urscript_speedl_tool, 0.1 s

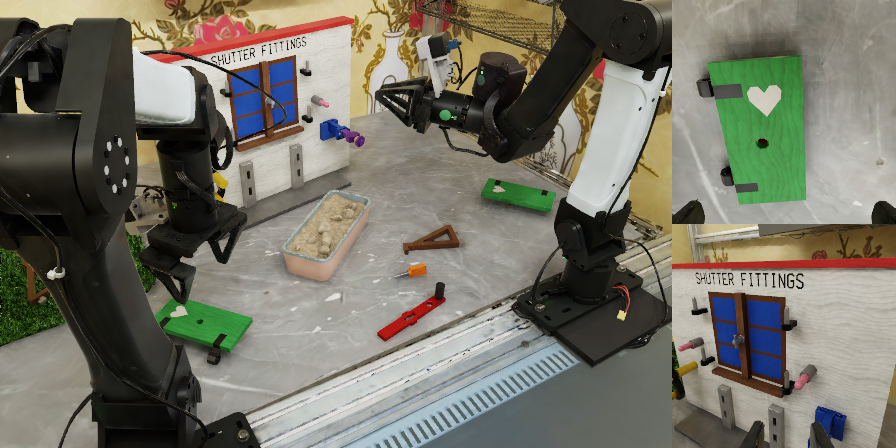R 82 326 871, -92 -10 38, 38 1 92, 25. L -179 451 545, -4 100 2, 42 0 91, 88. Camera 545, 0 56 83, 100 0 0

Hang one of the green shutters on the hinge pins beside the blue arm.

speedl(in_tool([0.000, 0.000, 0.000, 0.00, 0.00, 0.00]), a=5) # right
rq_move(186) # right
speedl(in_tool([-0.011, -0.009, 0.020, -0.02, -0.09, -0.07]), a=5) # left
rq_move(11) # left
